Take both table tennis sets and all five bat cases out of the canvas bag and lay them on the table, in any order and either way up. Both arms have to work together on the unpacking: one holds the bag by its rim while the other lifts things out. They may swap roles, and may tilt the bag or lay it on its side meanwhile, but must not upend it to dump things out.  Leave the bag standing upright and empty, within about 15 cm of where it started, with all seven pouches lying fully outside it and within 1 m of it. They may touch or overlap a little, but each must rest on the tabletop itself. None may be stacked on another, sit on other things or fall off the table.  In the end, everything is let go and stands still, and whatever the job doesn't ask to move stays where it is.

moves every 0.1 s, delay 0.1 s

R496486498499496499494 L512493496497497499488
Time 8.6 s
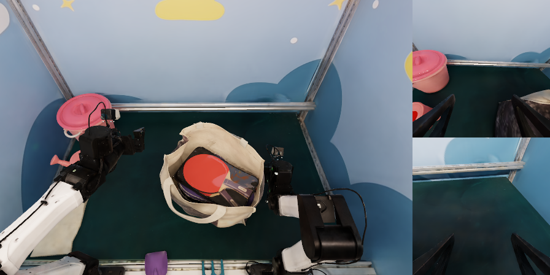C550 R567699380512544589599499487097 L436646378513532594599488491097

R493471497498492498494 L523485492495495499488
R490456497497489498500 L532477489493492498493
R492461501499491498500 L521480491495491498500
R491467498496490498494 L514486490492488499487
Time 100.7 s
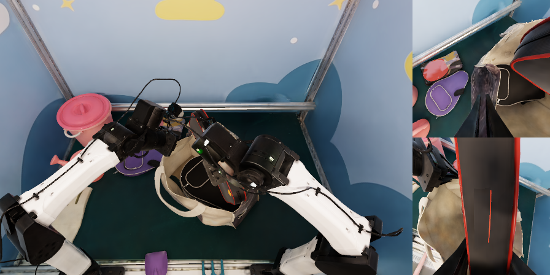C550 R509628338485573567590482540042 L475651372540571558581503441011

R507438497523496504490 L498505496497498500491
R510437497523495501490 L498504496497498500491
R509444497520496502490 L498505496496498500491
R509440497521495501490 L498505496497498500491
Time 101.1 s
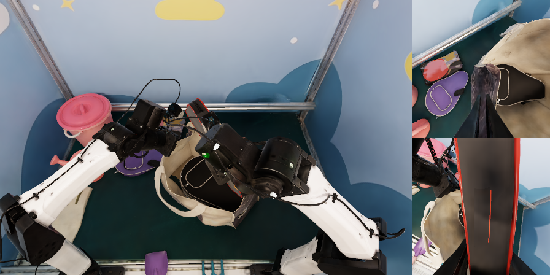C550 R511616336482562576585471544042 L475651372540571558581503441011

R510441497522494499490 L498505496497498500491
R508448497519495500490 L498505496496498500491
R507445498521495500490 L498505496496498500491
R508443497522494498490 L498505496497498500491
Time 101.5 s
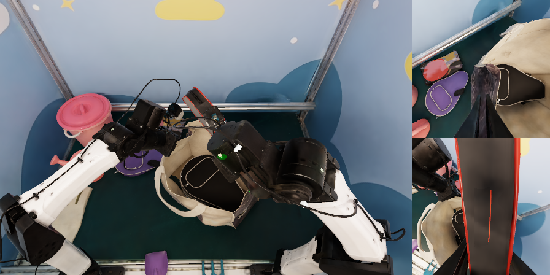C550 R513605335479552583578458546042 L475651372540571558581503441010

R506449498519495501490 L498505496497498500491
R515452507517496498490 L498505496496498500491
R523457517516497495490 L498505496496498500491
R520460516514498499490 L498505496497498500491
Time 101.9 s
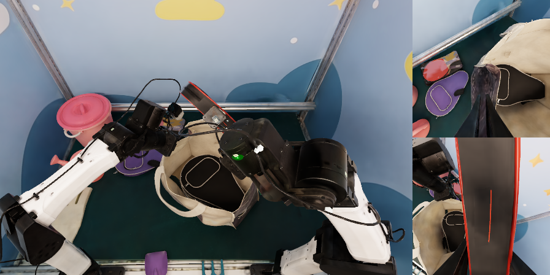C550 R518598336480544588567441545042 L475651372540571558581503441010

R521462518513496499490 L498505496497498500491
R520463519512494499490 L498505496496498500491
R521463522511493499490 L498505496496498500491
R522464524513492497490 L498505496497498500491
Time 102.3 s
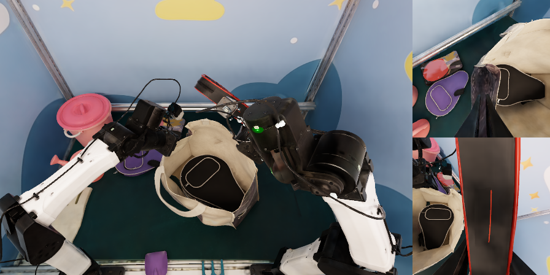C550 R529595345490544589558429541042 L475651372540571558581503441010

R518463524514489497490 L498505496497498500491
R513462523515488497490 L498505496497498500491
R509468523516486498490 L498505496496498500491
R505476525516484499490 L498505496497498500491
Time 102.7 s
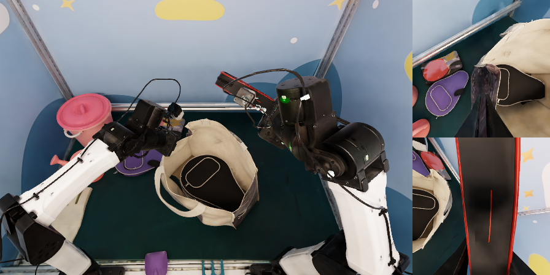C550 R541596353496546589547422542042 L475651372540571558581503441010

R502479524516485500490 L498505496497498500491
R499480524518484502490 L498505496496498500491
R494478524521483503490 L498505496496498500491
R496481525522483504490 L498505496497498500491
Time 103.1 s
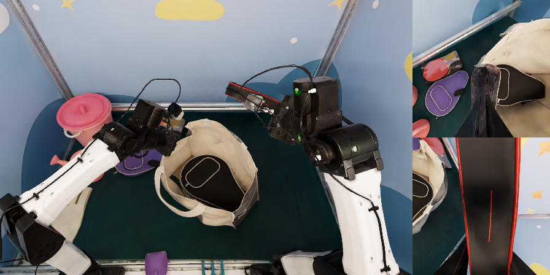C550 R548607361494551586537421550042 L475651372539571558581503441010

R492469519522485505490 L498505496497498500491
R492467520524485504490 L498505496496498500491
R492467522524485503490 L498505496497498500491
R496477525523485502490 L498505496497498500491
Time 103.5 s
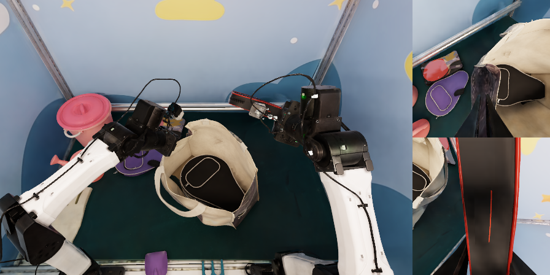C550 R552616366490551585532420552042 L475651372539571558581503441010

R495471521522487502490 L498505496496498500491
R494471522523487502490 L498505496496498500491
R494470523524486502490 L498505496497498500491
R498475527524486501490 L498505496497498500491
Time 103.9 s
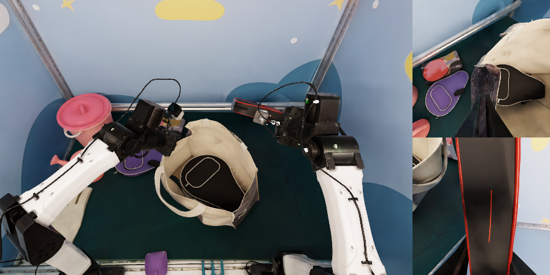C550 R557626372487552585527420553042 L475651372539571558581503441010

R495469522522488501490 L498505496497498500491
R495469524522488501490 L498505496496498500491
R495472527523487501490 L498505496496498500491
R500482532521488501490 L498504496497498500491
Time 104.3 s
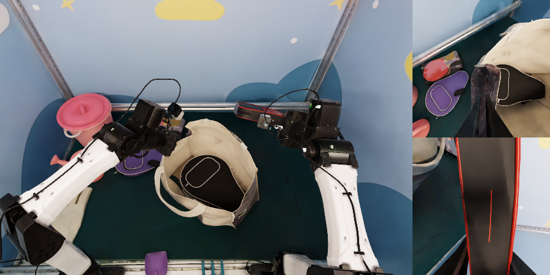C550 R561632376485550586523418552042 L475651372539571558581503441010

R497480528519490501490 L498505496497498500491
R497480529519489501490 L498503497498498500540
R497477530521489501490 L499501499499499500540
R501481533521489500490 L500498502501499500540
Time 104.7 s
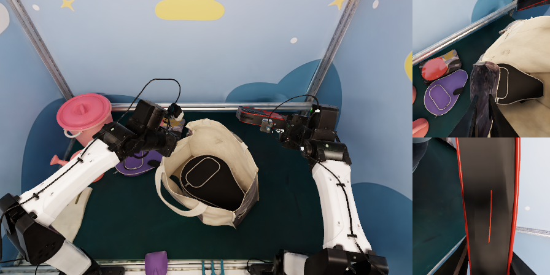C550 R565642382484550585521418553042 L474654369539575553581499441048

R498477529520490500490 L501488511507498499518
R498479529519489500490 L500487514508498499512
R499479530520489500490 L501485516510497499500
R502483534520488500490 L501484517510497499500
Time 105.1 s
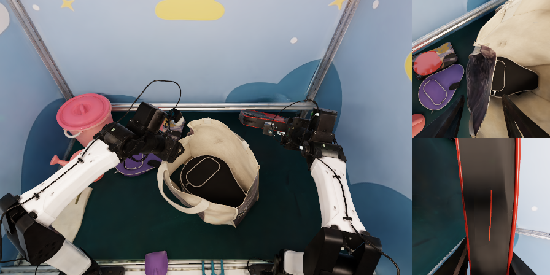C550 R569651388483550585518417553042 L474655367540577550580497440065

R499479529519489500490 L501484517510497499500
R499481530519489499490 L498471513510497499500
R499480531520489499490 L495458509511497499500
R501484535520488499490 L493446505511497499500
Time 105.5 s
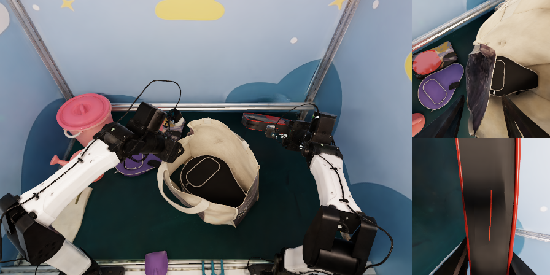C550 R574660393482550585515416553042 L473654366539579548580497440065

R499480530519489500490 L496447509513497498500
R500482530518490499490 L495453508513494497500
R500482531518489499490 L494463507513491498500
R503486535519488498490 L492462505513489497500
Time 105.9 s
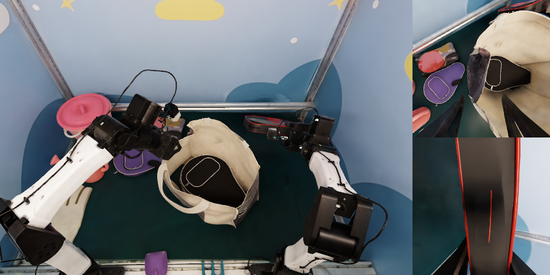C550 R578669399481550584512416553042 L472647362538579547580497441065

R500481530518489499490 L493458509515490496500
R501481531518490499490 L492456510518486494500
R501479533519489498490 L491457509519483493500
R504483538520488498490 L491461507520480493500
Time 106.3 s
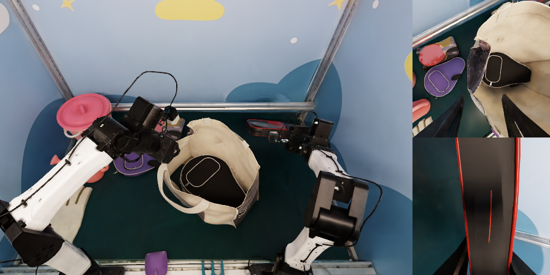C550 R582679404480551584510416553042 L471646359534580549584497446065

R502478534519489499490 L492465511519483494500
R503476536519490498490 L492468514519481493500
R503471539521489498490 L493468515519480493500
R506473544522488497490 L493468512519478492500
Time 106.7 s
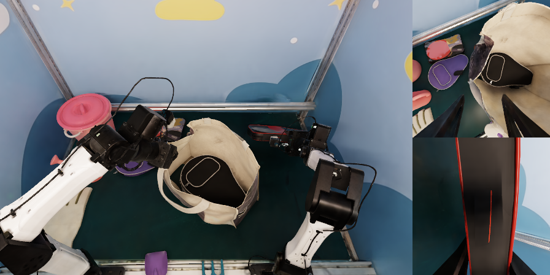C550 R586690409479553582507417555042 L469647355527579555590500456065

R503471538521489498490 L494464514519481491500
R501479532519490498490 L492463514520480491500
R497483530518490499490 L490464513520478491500
R497489533519489499490 L491466510520477491500
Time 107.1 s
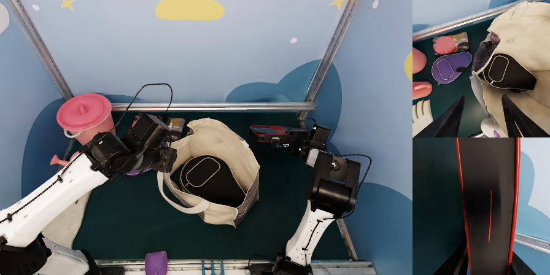C550 R590698414478552583504416554042 L469646353520577561595501468065

R495481530518490500490 L492466512519481492500
R495485530518492500490 L490467510518479492496
R495497529515493501490 L487469507518477492500
R493500528513494502490 L488470506518477492500
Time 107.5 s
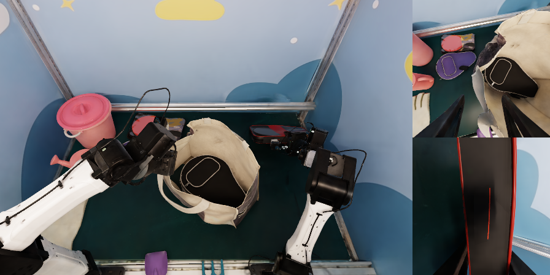C550 R591702419476546586501412547041 L468646350512574566598501482062

R492501534510494502490 L486471504518476492500
R490501536508495503490 L485471505518475492500
R488502538506495503490 L486472505517476492500
R485500528504495503490 L488472508517481493500
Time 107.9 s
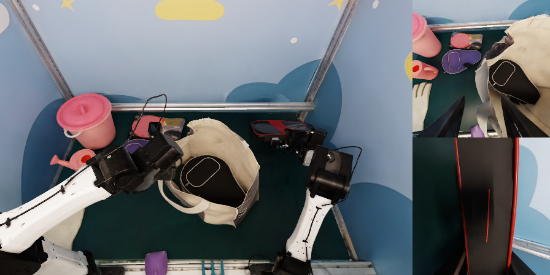C550 R594705426476540588499409541041 L466646346502571570600500498062

R483501524502496504490 L492472513516486494500
R482502522501495504490 L495472516515490494500
R481504523501495504490 L498473516514492495500
R481505521501495504490 L500473516514493495500
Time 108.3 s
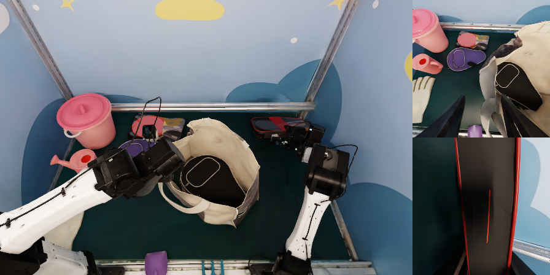C550 R595705431476539589499408540041 L464646345497570571600499505062

R480505518501495505490 L500473516514494495500
R479506517501494505490 L501472516514495495500
R479507517500494505490 L501472516514495495500
R479508518500495505490 L501472516514495495500
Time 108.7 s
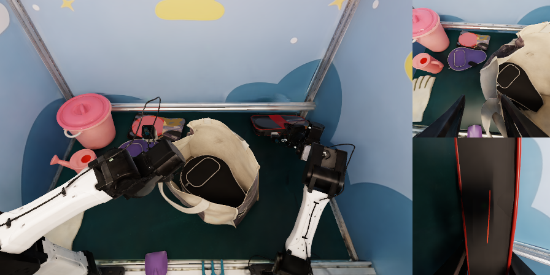C550 R595705434476538589499408539041 L463646345496570571600499506062

R479508514499495505490 L502472516514495495500
R479507511499495505490 L501472516514495495500
R479507508499495505490 L502472516514495495500
R479507508499495504490 L502472516514495495500
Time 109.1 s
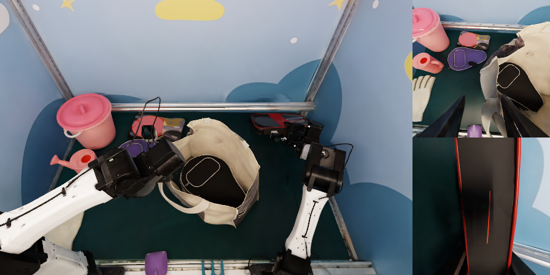C550 R595705436476538590499408538041 L463646345496570571600499507062

R478507508499495504490 L502472516514495495500
R479507508499495505490 L502472516514495495500
R479507508499495504490 L502472516514496495500
R478507508499495504490 L502474515513496495500
R478507508499495505490 L502477514512496496500
R479507508499495505490 L502477514512496496500
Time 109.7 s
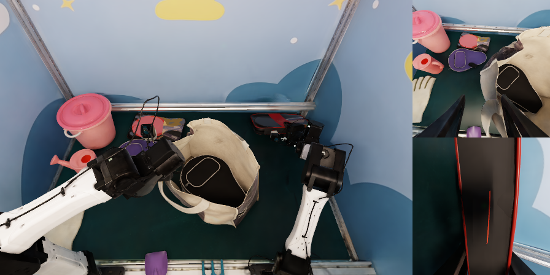C550 R595705436476538590499408538041 L463645346496569572600498507062

R479507508499495504490 L502477514512496496500
R479507508499495504490 L502478513512496496500
R479507508499495505490 L503478513512497495500
R478507508499495505490 L503478513512497495500
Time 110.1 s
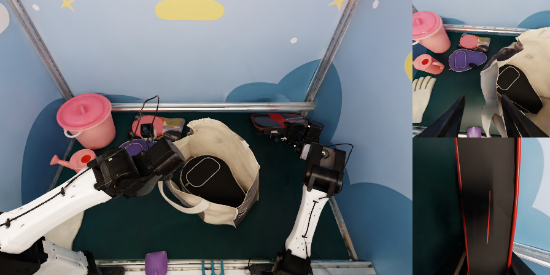C550 R595705436476538590499408538041 L463644346496569573600499507062

R478507508499495504490 L503478513511497495500
R479507508499495504490 L502479513511497496500
R479507508499495505490 L502479512511497496500
R479507508499495505490 L502479512511497496500
R479507508499495504490 L502479512511497496500
R479507508499495504490 L502479512511497496500
R478507508499495505490 L502479512511497496500
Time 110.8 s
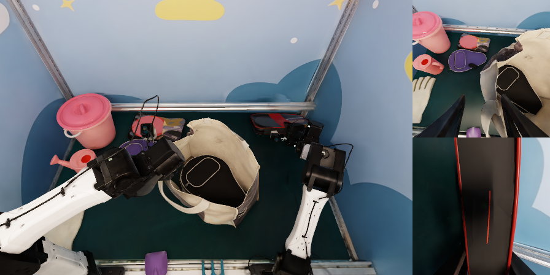C550 R595705436476538590499408538041 L463644347496568573600498508062

R479507508499495504490 L502480511510497496500
R479507508499495504490 L501483509508498496500
R479507508499495505490 L501488506506498498500
R479507508499495505490 L500492504504499499500
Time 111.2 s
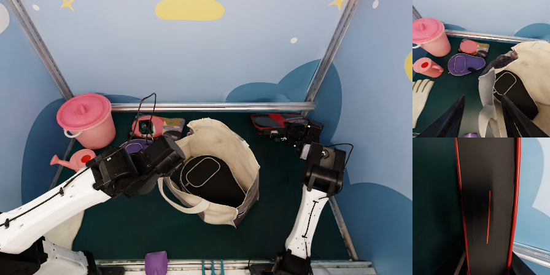C550 R595705436476538590499408538041 L464641349496563577599495510062

R479507508499495504490 L500493503503499499500
R479507508499495504490 L500494503503500499500
R479507508499495504490 L500494503503500499500
R479507508499495504490 L500494503
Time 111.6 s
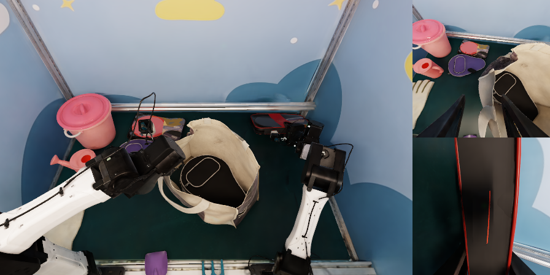C550 R595705436476538590499408538041 L464640349496563578599495510062

R478507508499495505490 L500495502
R480507506499495504490 L499495502
R482507503499495504490 L499495502
R484507501498495504490 L499495502
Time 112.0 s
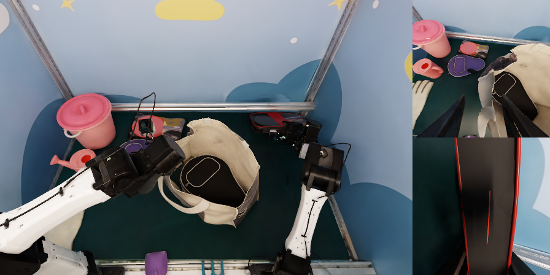C550 R594705438476537590499407538041 L464640349496563578599495510062

R484507501498495504490 L499495502
R481505501498495504506 L502506508500499499500
R479503500498496504500 L504518513498499499500
R477502499498496504500 L507530518496499499504
R475501499498496504500 L508540520494500500500
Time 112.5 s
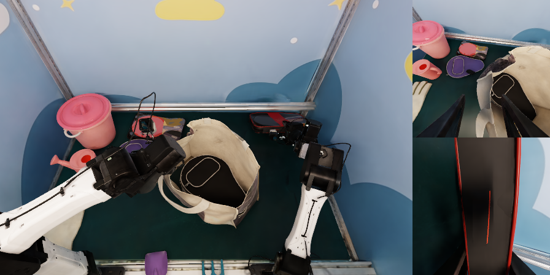C550 R594705438477537590499407538041 L464642351496562578599493511062

R476503501496495504500 L509539518493501500500
R478505502495495504500 L509536515493502499500
R480507504493495504523 L508524509495502498495
R481509506491495504523 L506516505496501498495
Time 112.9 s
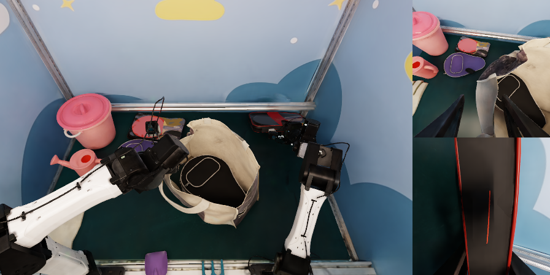C550 R592706439477539589499408540048 L465651356495565576599494511064

R484511500490495504521 L505511503497501499492
R493505495490497503507 L503511502497501500492
R497497489491497502508 L503511502497501500492
R499498485490498502505 L502511502497501500492
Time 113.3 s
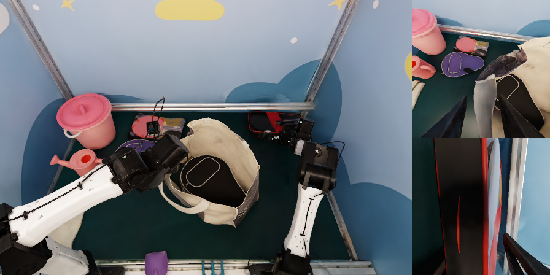C550 R588711439474549583500414550071 L466651356496565576599493511053

R499496470488498502510 L502512501496501501492
R499493456487499503508 L501512501496501501492
R499493451487499503500 L501512501496500501492
R498480458490500503509 L501512501496500501492
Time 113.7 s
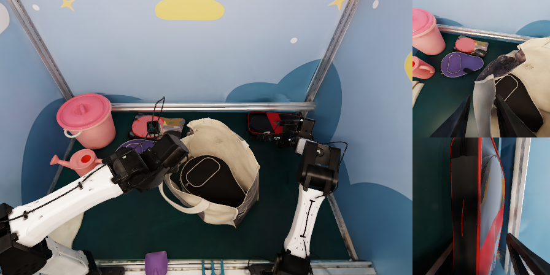C550 R586711431472556578498419558081 L466650356497565576599493510041

R502465468494500503509 L501512501496500501492
R503453472496500503505 L500511501497500501492
R504457480 L500510501497500501492
R499458477497503505500 L500510501497500500492
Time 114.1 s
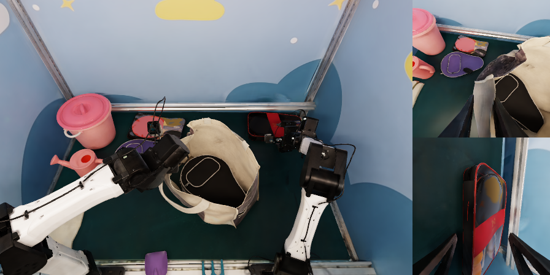C550 R585702424472561575498422563089 L467651356497565576599493510030

R492461473494506509500 L500510501497500500492
R487459468492509512500 L500511501497500501492
R490464474494509511500 L499511501497500501492
R487462475494509511500 L498511501497500502492
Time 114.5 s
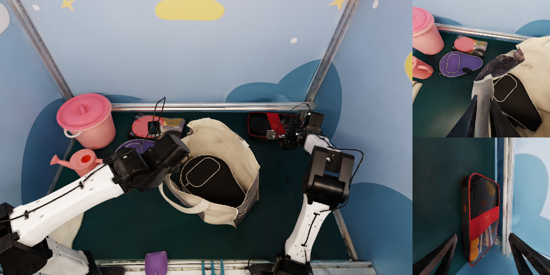C550 R584692418474563573506425566089 L468651356498565576599491510019

R483466473492510512500 L496511501497499502492
R479465468489511514500 L495511501497499503493
R483469472492509512500 L495511500497498502495
R484466472492510512500 L495511500497498502495
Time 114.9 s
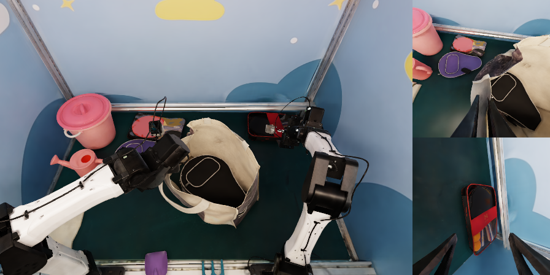C550 R579683412475566571517431570089 L468651356499565576599492508015

R485466470491511513500 L495511500497498502506
R481463467490512514500 L495511500497498502500
R484465473493509512500 L495511500497498502500
R484461474494510512500 L495511500497498502500
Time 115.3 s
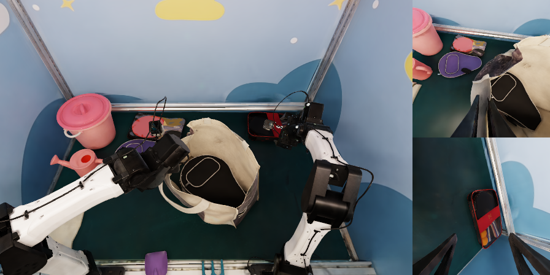C550 R574677405475570567529440574089 L468651356499565576599492508015

R484459474493511512500 L495511500497498502500
R481455470492512513500 L495511500497498502500
R484460475494510511500 L495511500497498502500
R484459472494510512500 L495511500497498502500
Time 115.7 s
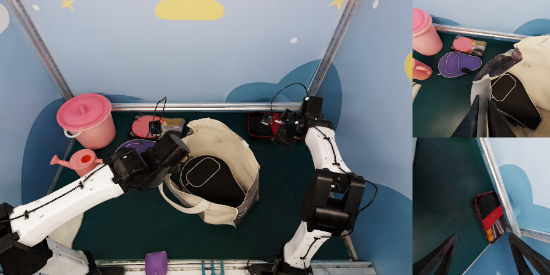C550 R569667400475573564540448575089 L468651356499565576599492508015

R484461470493511513500 L495510500497498502500
R481459467491512514500 L495510500497498502500
R484463472494510511500 L495510500497498502500
R483461471494511511500 L495510500497498502500
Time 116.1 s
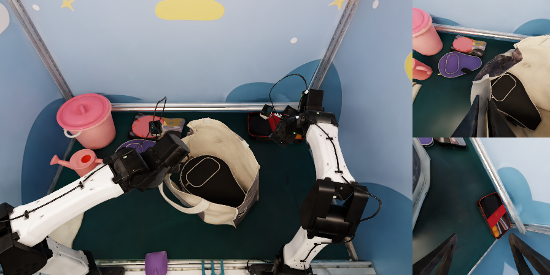C550 R564658394475575561551457574089 L468651356499565576599492508015

R483462468492511512500 L495510500497498502500
R480459466491512514500 L495510500497498502500
R485464470493510512500 L495510500497498502500
R484466467493511512500 L495510500497498502500
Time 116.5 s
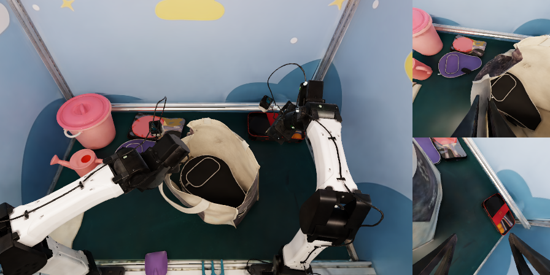C550 R559649389474577558561466572089 L468651356499565576599492508015

R482467465491512513500 L495510500497498502500
R478462462490513514500 L495510500497498502500
R483468468493510511500 L495510500497498502500
R482474466492511512500 L495510500497498502500
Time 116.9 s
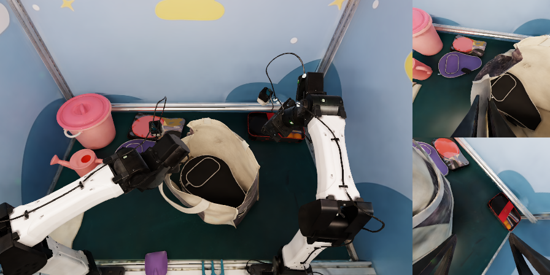C550 R554639382473578556569476568089 L468651356499565576599492508015

R480480462489512513500 L495510500497498502500
R477476460489513514500 L495510500497498502500
R473473458493511512500 L495510500497498502500
R473478455494510510500 L495510500497498502500
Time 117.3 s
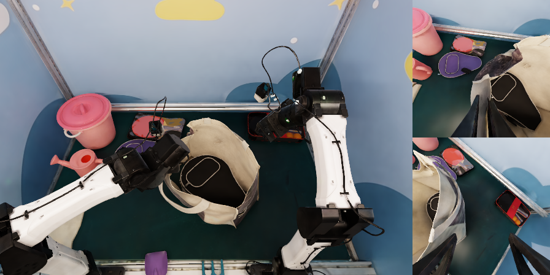C550 R547634374471581551577488563089 L468651356499565576599492508015

R474482455495508508500 L495510500497498502500
R474485456497508507500 L495510500497498502500
R474491458497507506500 L495510500497498502500
R473496458497507505500 L495510500497498502500
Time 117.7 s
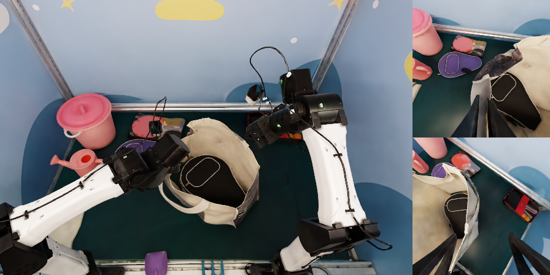C550 R536630362469581549579493561089 L468651356499565576599492508015

R474499461498507505506 L495511500497498502500
R475501462498508505506 L495510500497498502500
R475501465499508505500 L495510500497498502500
R484498477501508505500 L495510500497498502500
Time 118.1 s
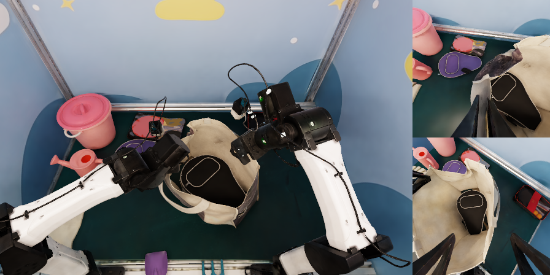C550 R525632349468583546579496562095 L468651356499565576599492508015

R484499479501509506500 L495510500497498502500
R483502478501509506500 L495510500497498502500
R479503475501508506500 L495510500497498502500
R486513482496504501500 L495510500497498502500
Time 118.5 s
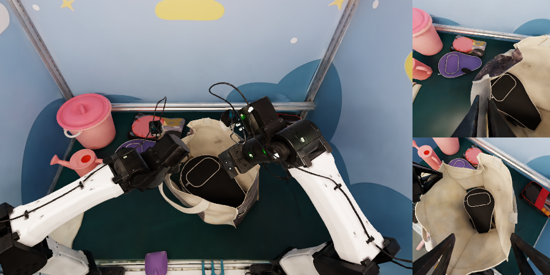C550 R517635341468583545579497561095 L468651356499565576599492508015

R495523491491502496500 L495510500497498502500
R501536498486499491500 L495511500497498502500
R504547500481497488500 L495510500497498502500
R505537498485497491500 L495510500497498502500
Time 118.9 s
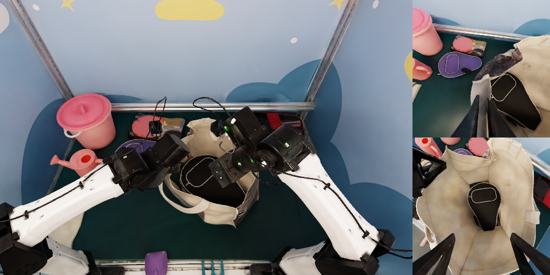C550 R515643340475590537579497562095 L468651356499565576599492508015

R507536496485495491500 L495510500497498502500
R507535494484493492500 L495510500497498502500
R506530495486494493500 L495510500497498502500
R508536496484496492500 L495510500497498502500
